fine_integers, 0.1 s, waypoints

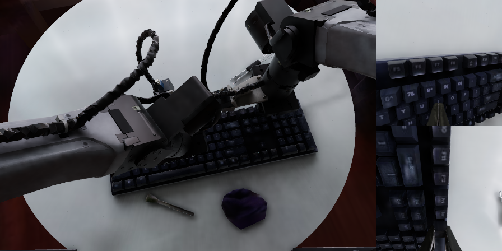R 322 -166 46, 6 0 -100, 98 18 6, 15. L 240 -7 43, 28 -27 -92, 17 -93 33, 2. Camera 65 -1 555, 38 -1 -92, -1 -100 1
32237,-16590,4580,19790,23806,652,1513,24017,-708,4269,27939,3110,3623,215

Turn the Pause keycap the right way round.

32035,-16606,3598,19906,23921,348,876,22964,565,1780,28687,3166,3043,118
